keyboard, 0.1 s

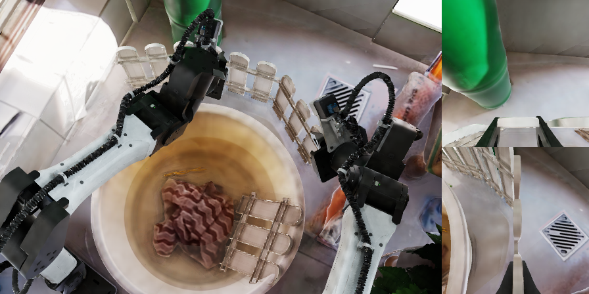R 180 851 234, -33 72 61, 88 1 47, 7. L -19 842 395, 28 54 79, 94 0 -33, 38. Camera 1016, 0 97 24, 100 0 0

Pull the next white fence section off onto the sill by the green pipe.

R> d2 s5 x7 L> a1 x12
